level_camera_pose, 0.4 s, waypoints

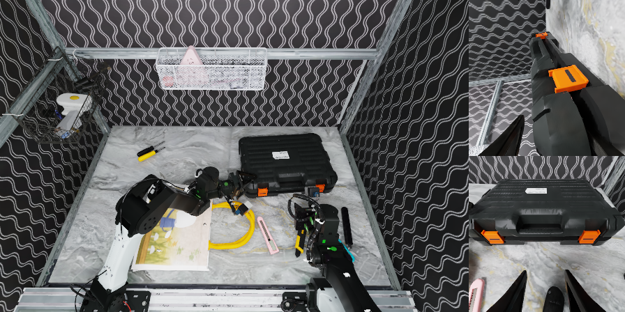R 235 794 414, -8 48 87, 100 1 8, 45. L 63 813 521, 92 18 34, -19 98 0, 59. Camera 891, 0 78 62, 100 0 0
R559698353492548587600501508045 L516703380592518534481598500059

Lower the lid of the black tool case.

R559698353492548587600501508046 L513702385589519541483598491068
